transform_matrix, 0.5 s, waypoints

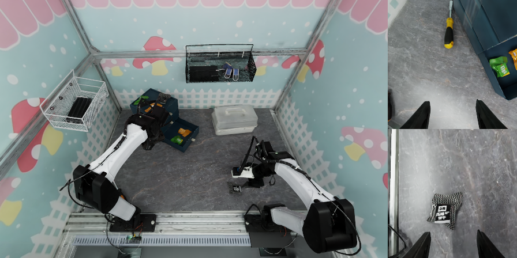R 169 -208 88, 1 44 -90, 100 3 3, 58. L 318 237 208, 37 27 -89, 56 -83 -1, 58. Camera -136 30 859, 63 0 -78, 0 -100 0
right matrix: -0.038 0.999 0.011 0.169 0.896 0.030 0.444 -0.208 0.443 0.027 -0.896 0.088; gripper: 0.058
left matrix: 0.738 0.562 0.374 0.318 0.495 -0.827 0.265 0.237 0.458 -0.011 -0.889 0.208; gripper: 0.058

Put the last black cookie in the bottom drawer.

right matrix: -0.039 0.999 -0.028 0.155 0.887 0.048 0.459 -0.206 0.459 -0.007 -0.888 0.088; gripper: 0.059
left matrix: 0.738 0.562 0.373 0.318 0.495 -0.827 0.267 0.237 0.459 -0.012 -0.888 0.208
